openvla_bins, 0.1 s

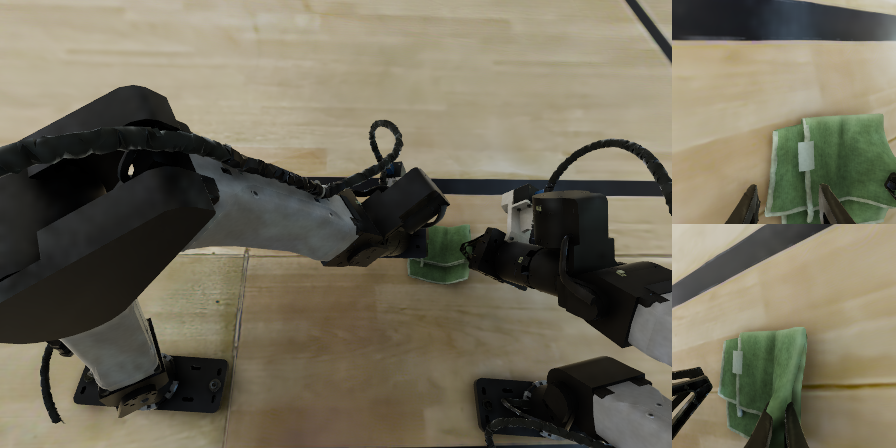R 222 43 576, -32 -11 94, 86 37 34, 9. L 124 23 594, 45 5 89, 89 -3 -45, 41. Camera 562, 4 -48 -88

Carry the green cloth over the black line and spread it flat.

128 128 128 128 128 128 0 128 128 129 128 128 127 109
